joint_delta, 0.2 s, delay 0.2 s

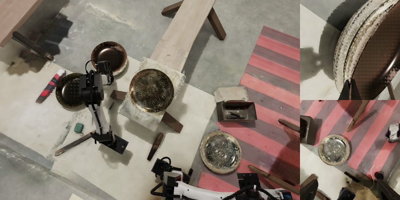R joints -70 76 98 -83 -7 -12, 116 -456 472, 28 -40 -87, -83 -56 -1, 94. L joints 34 128 61 12 0 -92, 389 463 87, 47 32 -83, 67 48 56, 4. Camera 67 -32 1218, 24 13 -96, 47 -88 0

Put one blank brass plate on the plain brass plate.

L499497504500496510496
